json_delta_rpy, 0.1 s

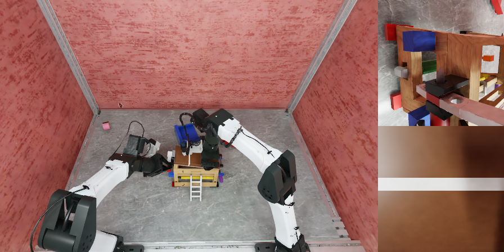R 326 -37 153, 0 7 -100, 100 0 0, 93. L 301 128 123, 25 -69 -68, -1 -70 71, 26. Camera -101 51 885, 63 -2 -77, -1 -100 1

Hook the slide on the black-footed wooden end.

{"right": {"position": {"x": -0.7, "y": -0.4, "z": 1.9}, "grip": 1.00}, "left": {"position": {"x": -0.6, "y": 2.1, "z": 1.4}, "grip": 0.29}}
